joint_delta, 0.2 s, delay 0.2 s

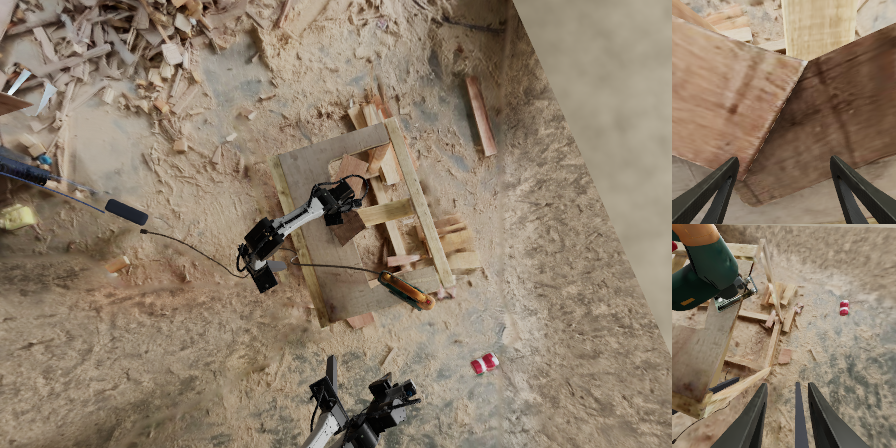R joints 5 56 56 -53 -4 5, 262 -277 903, 59 11 -80, 5 -99 -10, 40. L joints 8 110 83 -55 4 29, 385 353 768, 14 -6 -99, -36 -93 0, 90. Camera 280 156 2164, 6 10 -99, 88 -48 0

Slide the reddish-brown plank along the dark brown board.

R500500500500500500501 L486552533475462304501
